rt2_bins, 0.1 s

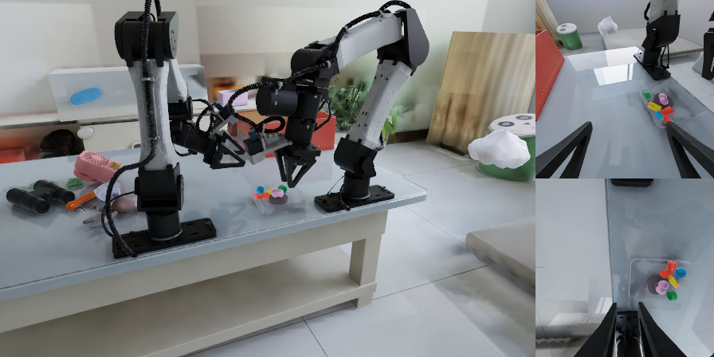R -12 -39 93, 7 17 -98, 100 1 7, 27. L 186 5 88, -31 -87 -38, -94 33 2, 94. Camera -644 272 396, 85 -35 -39, -38 -92 0

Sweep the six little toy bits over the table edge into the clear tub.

1 128 128 128 128 128 128 178 128 128 128 128 128 128 0
